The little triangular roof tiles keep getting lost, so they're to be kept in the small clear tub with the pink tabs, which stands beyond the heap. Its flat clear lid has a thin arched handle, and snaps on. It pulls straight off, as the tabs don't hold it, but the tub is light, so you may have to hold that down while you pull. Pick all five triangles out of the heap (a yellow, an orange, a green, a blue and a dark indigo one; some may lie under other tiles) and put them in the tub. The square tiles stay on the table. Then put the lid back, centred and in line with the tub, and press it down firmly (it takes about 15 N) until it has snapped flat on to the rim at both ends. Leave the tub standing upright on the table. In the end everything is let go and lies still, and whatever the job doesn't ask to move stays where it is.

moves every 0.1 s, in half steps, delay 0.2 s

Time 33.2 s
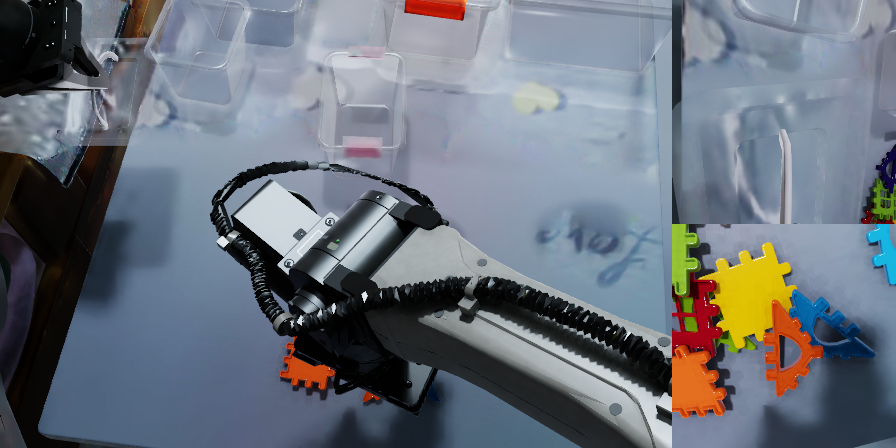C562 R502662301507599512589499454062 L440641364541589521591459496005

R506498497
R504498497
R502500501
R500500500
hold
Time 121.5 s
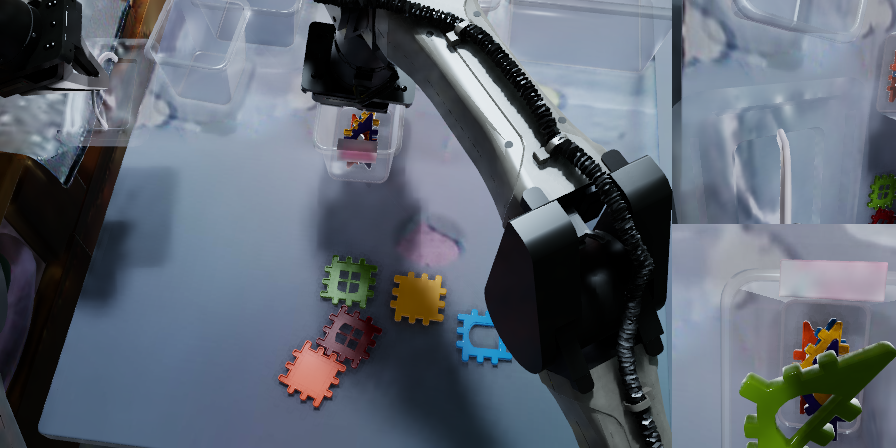C562 R497658369488595530598516491016 L440641364541589521591459497005

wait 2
R501514494494502499500
R502528488487504495500
R502552492485504494500
R503572499485502494500
R505578496485500494500
R504566502488500496500
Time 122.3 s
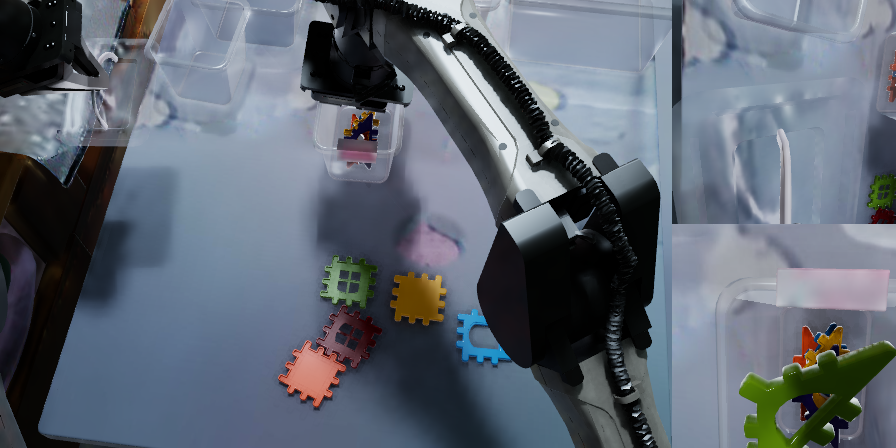C562 R497661370489595529598515489016 L440641364541589521591459497005

R503550504492500498500
R500542504
R498526504
R496516503
R495514502
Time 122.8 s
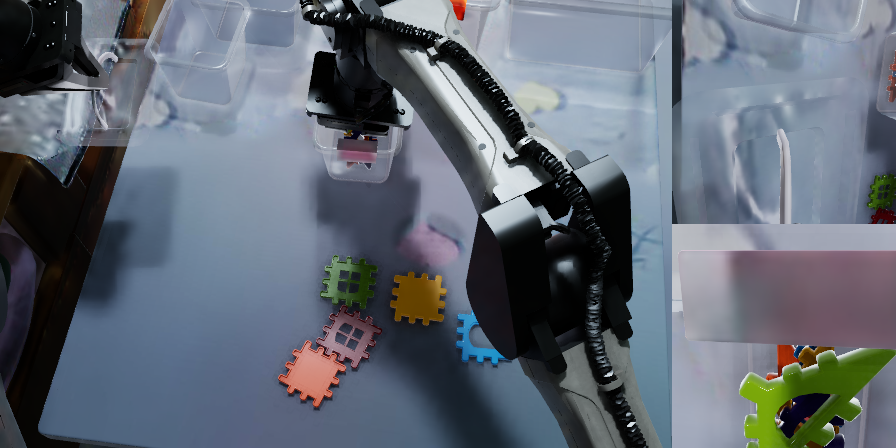C562 R498671370492597522599511488016 L440641364541589521591459497005

R495514502
R495514502
R495510502
R495508502
R495504502
R494500503
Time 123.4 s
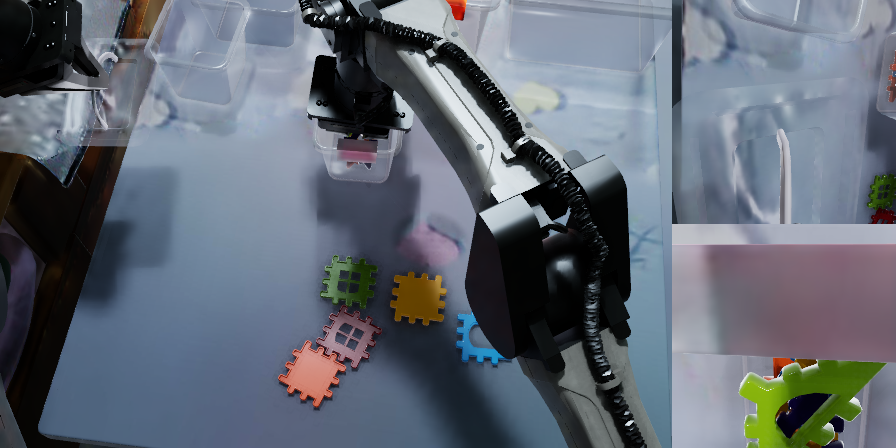C562 R498673370493597521599510487016 L440641364541589521591459497005

R494498503
R494498503
R496498503
hold
hold
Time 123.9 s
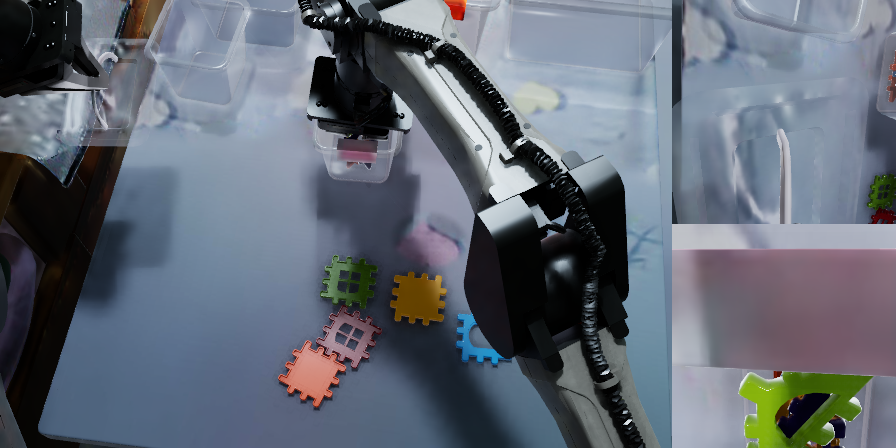C562 R498673370493597521599510488016 L440641364541589521591459497005

hold
hold
hold
R498500499500500500514
R500500500500500500513
R500468500508500502508
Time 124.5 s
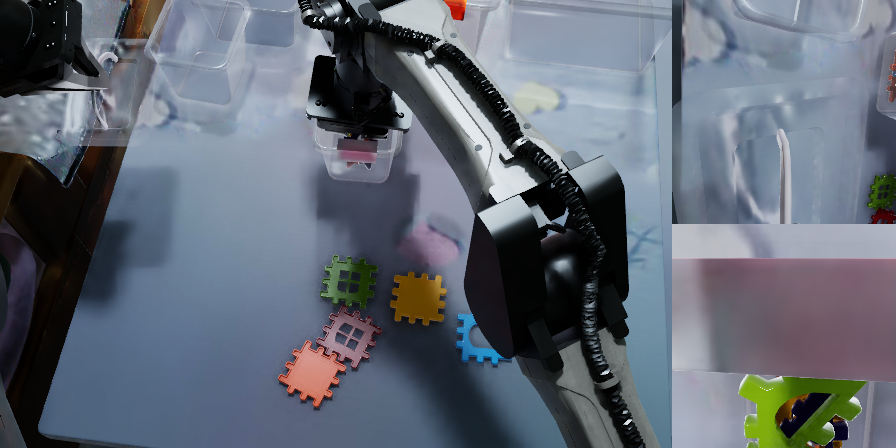C562 R498673370492597522599511488018 L440641364541589521591459497005

R500438500514500503500
R501400498521500507500
R497352505533500511500
R497342496535498512500
R500352487533498511500
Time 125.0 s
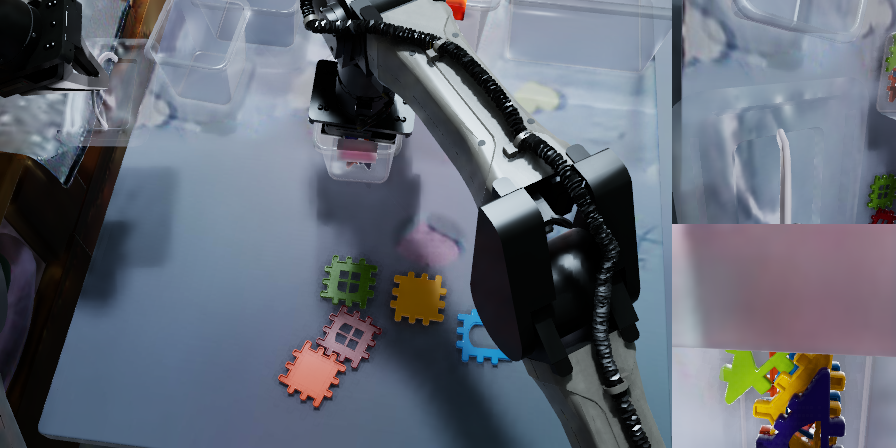C562 R499674369492597521599511488028 L440641364541589521591459497005

R510384469525500504500
R514410457518500500500
R515424451514500499500 L533502506
R515424447514500499500 L567504511500502500495
R516420445519498499500 L607508516497504501495
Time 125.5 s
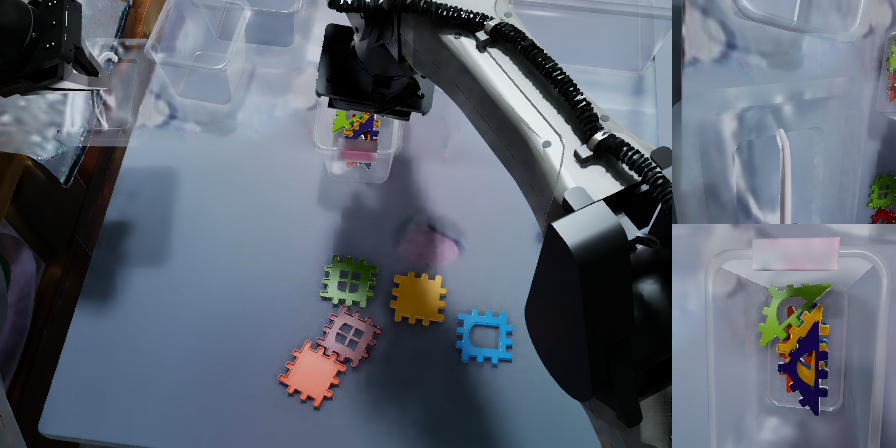C562 R500654365487593533598518489028 L440641364541589521591459497005

R517418443523500499500 L633506523499506502495
R519430442539496496500 L638506531
R519444444553494494500 L631508536503500504495
R517478455578488490500 L622512543
R510498478604484488500 L619520548503496504495
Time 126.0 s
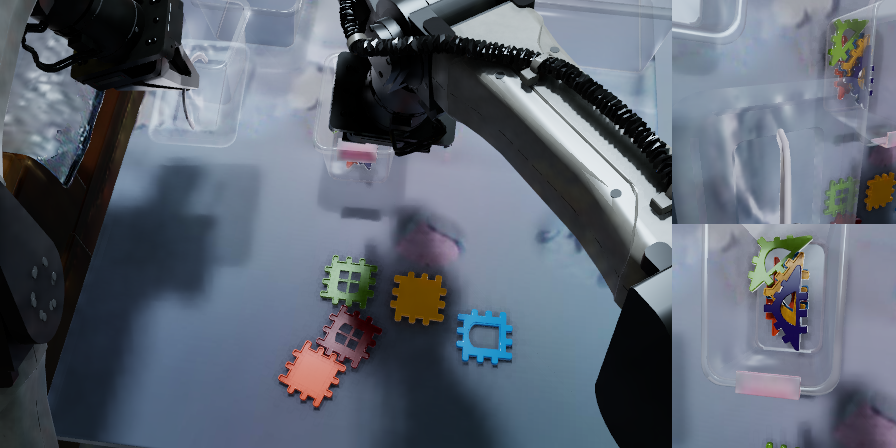C562 R505648351488592538598516493028 L464642365543589515590458491005

R504506502618484488500 L605530541499494502495
R496492525623484491500 L590534535498492504495
R491460543616488499500 L573538525496492503495
R491440538607490503500 L564536525498492504495
R491420534584496509500 L556536523498492504495
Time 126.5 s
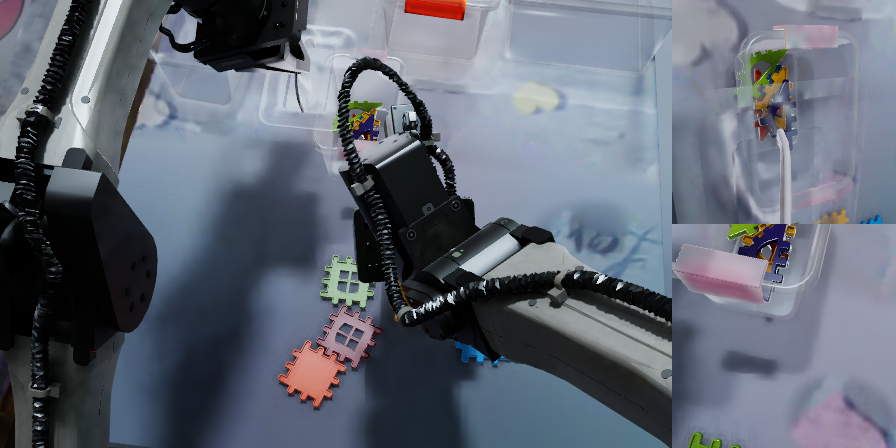C562 R509664338490575565599504511028 L487644370544589515590458487005

R489416533561500510500 L550538520498492504495
R491422529540504510500 L531532514497492505495
R496446516527504505500 L511524508497492505495
R501466507517506502500 L498516508497494505495
R503474504514504503500 L494514506497494505495
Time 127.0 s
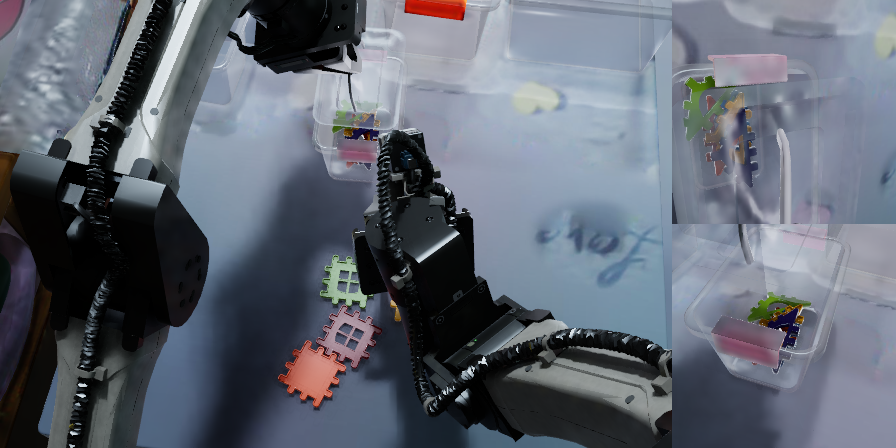C562 R508660343484545588598499518028 L500648373544589515590458488005

R503480499510504503500 L494516506497496505495
R504488497506502501500 L493522501495496504495
R502492496 L493522501495496504495
R501494498 L496516500
R501494498 L499498506
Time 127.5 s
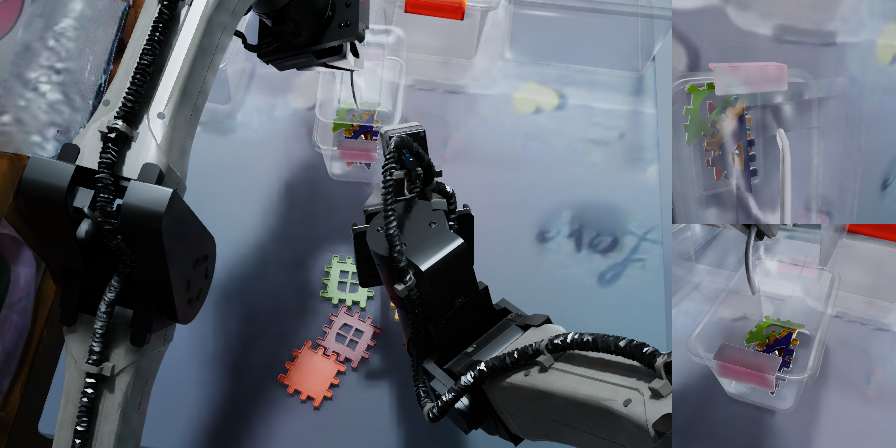C562 R508657344486538591599499516028 L500649374542589515591459490005

R501496498 L502496505
R500496500 L502496505
R500494500 L502496505
R500494500 L502496505
R500494500 L503496504
R500496500 L503496504
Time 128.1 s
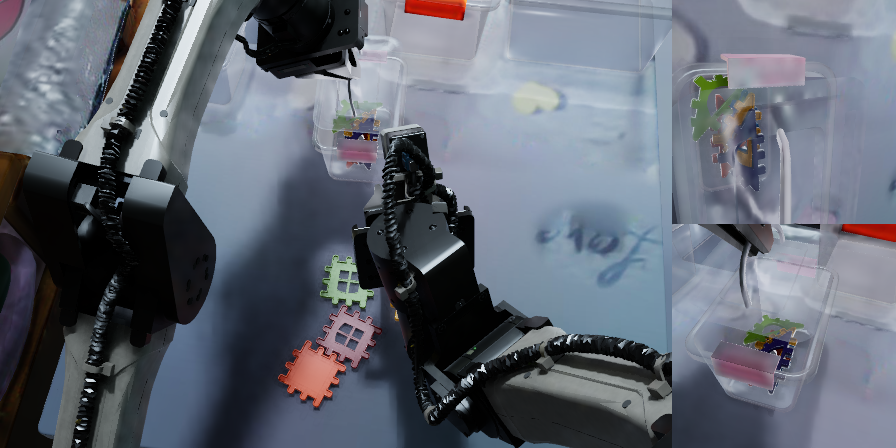C562 R508657344486538591599498516028 L499651373541590515591460491005

hold
L500496500
hold
L500510500501500498507
L500522500
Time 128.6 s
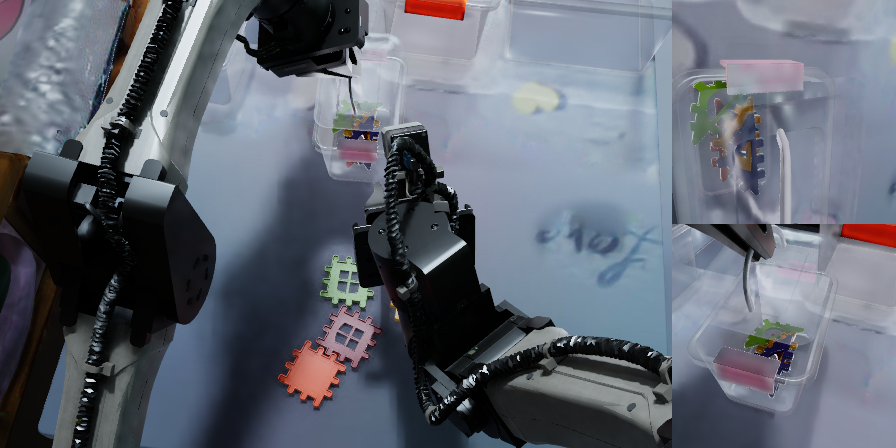C562 R508656344486537592599499516028 L499651374541590515591460491005

L500522500
L502498508511500497500
L502502508510500498500
L502510508508500498500
L493530496500500504500
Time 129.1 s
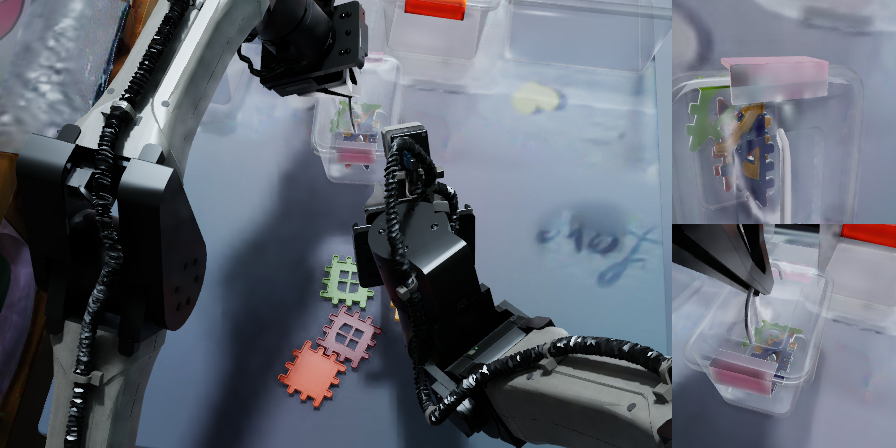C562 R508656344486537592599499516028 L499657373541590513591460492006

L485552485490498510500
L469584461475498521500
L453614439461498531500
L438636417450498539500
L425654399441498548500
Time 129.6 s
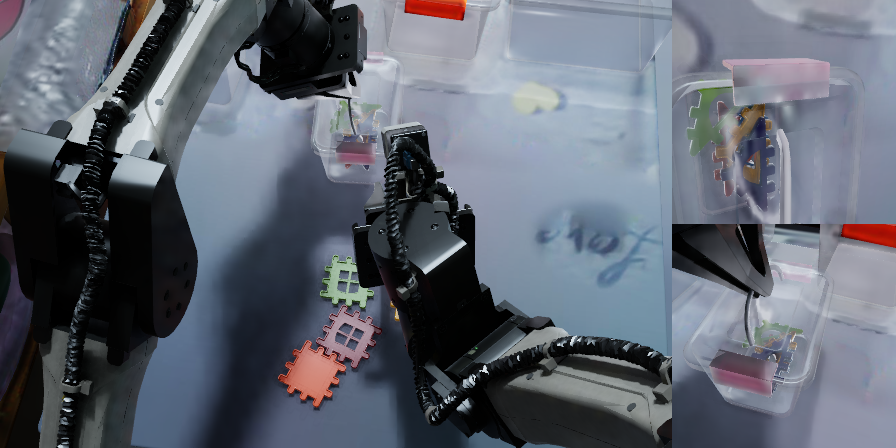C562 R508656344486537592599499516028 L499658373542590515591459492006

L424654391439498547500
L422654388435498549500
L422654388435498549500
L422654388435498549500
L443620420451498537500
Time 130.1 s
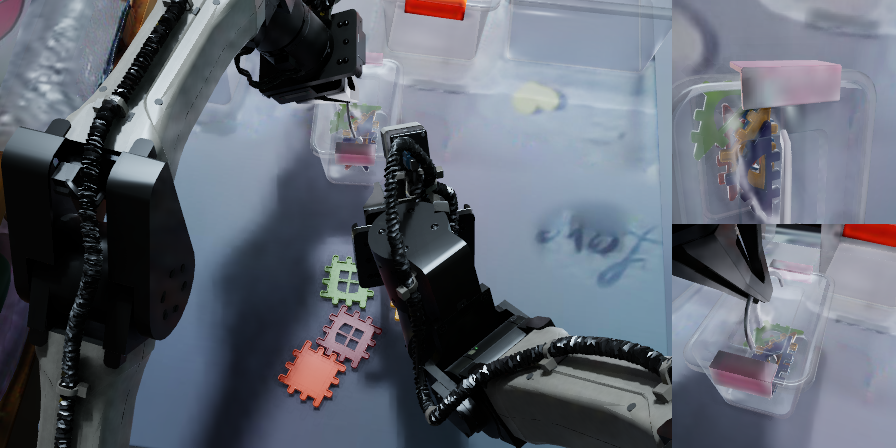C562 R508656344485537592599499516028 L499659373541590516591460492006

L463588451466500525500
L484542483484500512500
L506498510501502498500
L504500509
L502504505
L502504501
L502504501
L502504501
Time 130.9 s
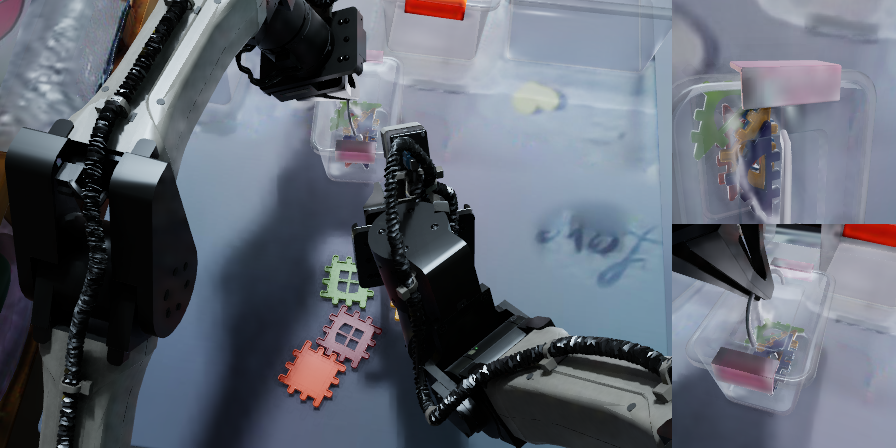C562 R508656344485537592599499516028 L499659373541590516591460492006

L500506500
L500506496
L500506496
L500504496
L500504496
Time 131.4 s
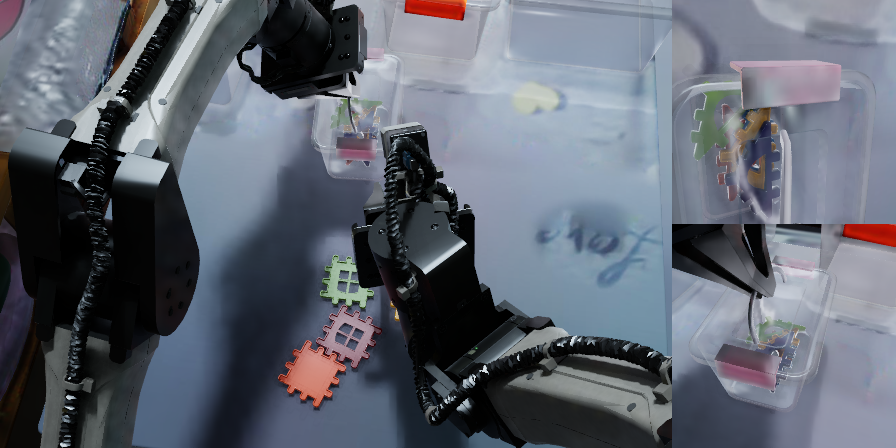C562 R508656344485537592599499516028 L499659374541590516591460492006

L498504495
L500504496
L500504496
L500502496500502500530
L499502497500502500530
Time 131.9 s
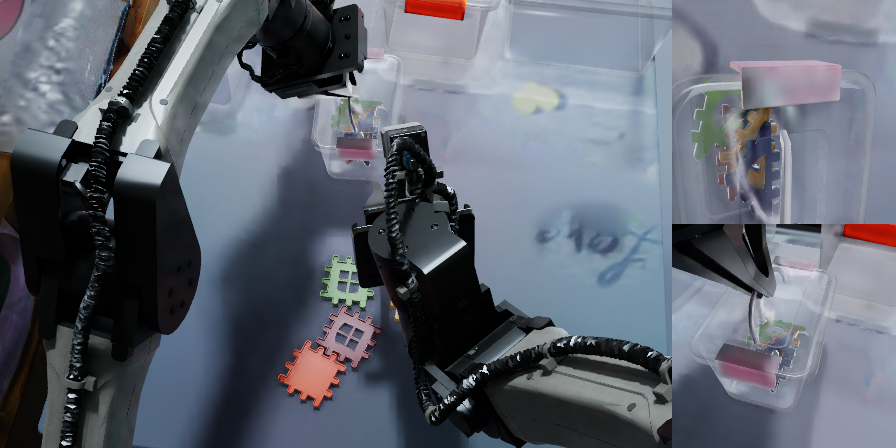C562 R508656344485537592599499516028 L499659374541590516591460492006

L500500496500500500518
L493504496
L488490496
L483476493497498505500
L480458491
L479444493
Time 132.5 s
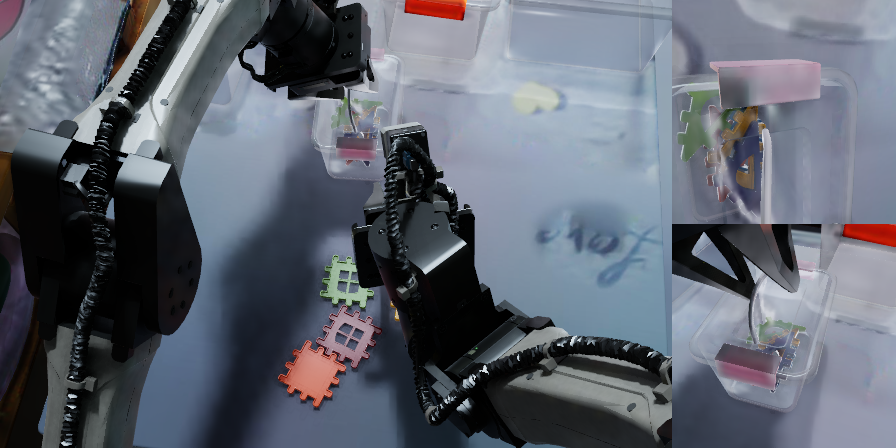C562 R508656344485537592599499516028 L500658374543589516590458490035

L466438487
L457436479497496505500
L452444475495496504500
L455446474495496504500
L467462480
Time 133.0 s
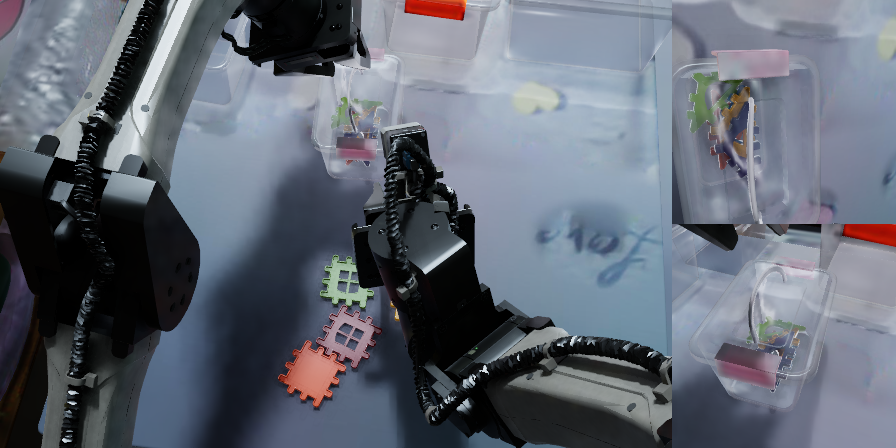C562 R508656344485537592599499516028 L498647373543589516590458489035

L480470487
L489490492
L491494495
L492494498
L493496501
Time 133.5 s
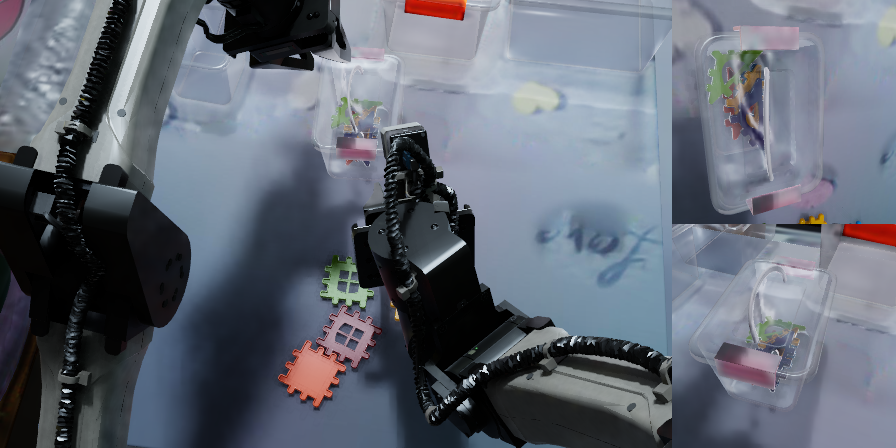C562 R508656344485538592599499516028 L494641370542589515591459490035

L492496502
L492496502
L495496502
L495496502
L497496501
L498496499
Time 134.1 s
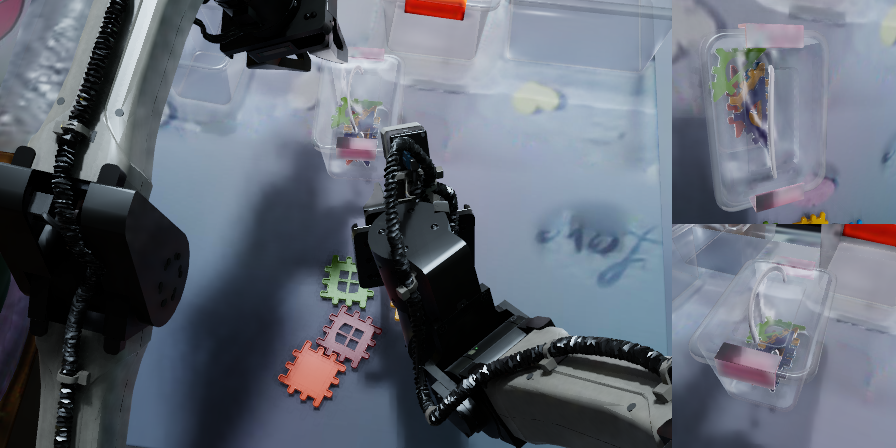C562 R508656344485538592599499516028 L493641370542590515591459490035

L500496500
L500496500
L499496497
L500496500
L501496498
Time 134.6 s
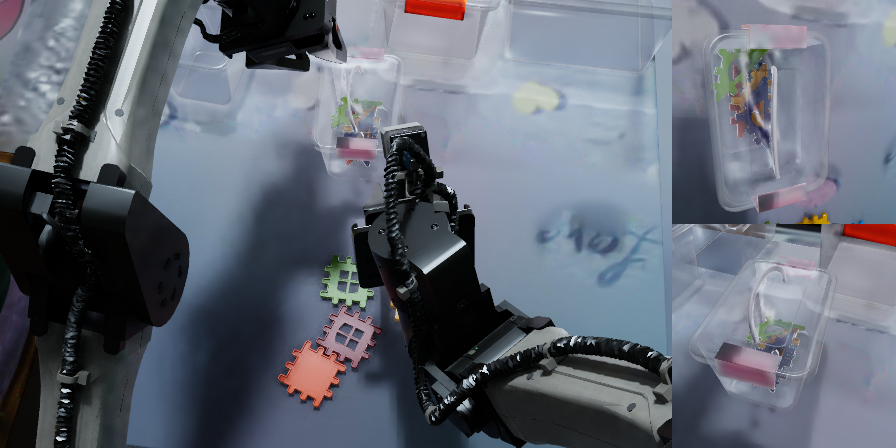C562 R508656344485538592599499516028 L493642370541590515591460490035

L501494498
L501494498
L500494500
L500494500
L500494500
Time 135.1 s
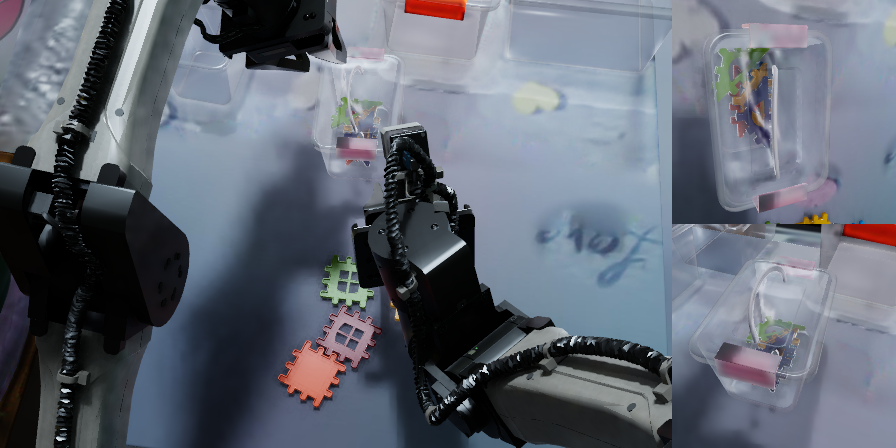C562 R508656344485538592599499516028 L493642370541590515591460490035

L500494500
L500494500
L500494500
L500494500
L500494500
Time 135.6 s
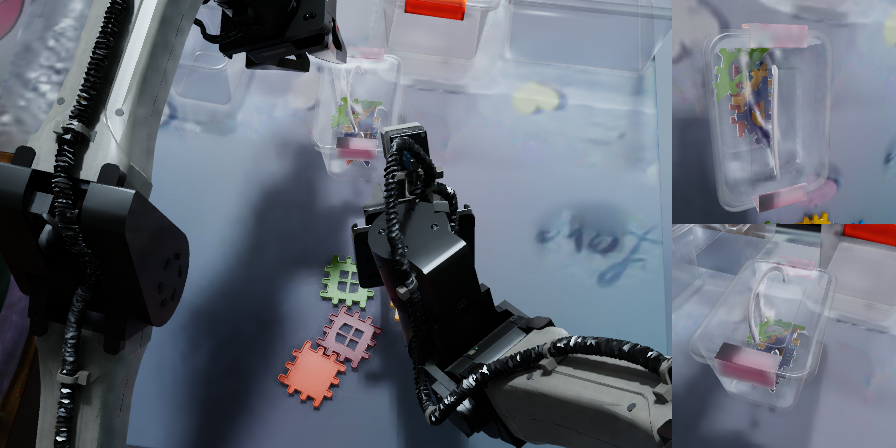C562 R508656344485538592599499516028 L493642370541590515591460490035

L500494500
L500494500
done
